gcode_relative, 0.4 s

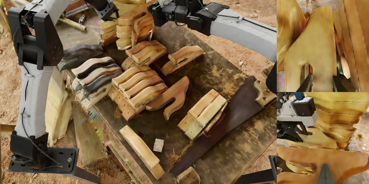R 512 83 168, 64 65 -41, 71 -70 -1, 0. L 542 222 109, 29 -44 -85, -87 -50 -4, 33. Camera -97 95 657, 47 3 -88, 4 -100 -2

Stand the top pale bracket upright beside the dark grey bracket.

T1 G91 G1 X0.0 Y0.1 Z-0.2
T2 G91 G1 X-2.3 Y3.8 Z19.5 A-0.2 B-1.4 C0.1 S0.0
